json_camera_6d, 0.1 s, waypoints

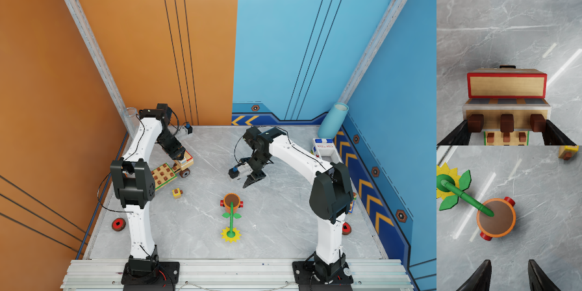R 97 147 835, -42 73 53, -51 -68 53, 41. L -186 31 914, 19 53 83, 64 57 -52, 77. Camera 871, -1 -65 -76
{"right": {"position": [0.097, 0.147, 0.835], "rotation": [-0.748, 0.050, -0.662, -0.510, -0.681, 0.525], "gripper": 0.041}, "left": {"position": [-0.186, 0.031, 0.914], "rotation": [0.748, -0.624, 0.227, 0.636, 0.574, -0.516], "gripper": 0.077}}

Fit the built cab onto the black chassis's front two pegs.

{"right": {"position": [0.096, 0.147, 0.836], "rotation": [-0.746, 0.049, -0.664, -0.511, -0.681, 0.524], "gripper": 0.041}, "left": {"position": [-0.184, 0.029, 0.911], "rotation": [0.741, -0.641, 0.201, 0.640, 0.582, -0.503], "gripper": 0.036}}
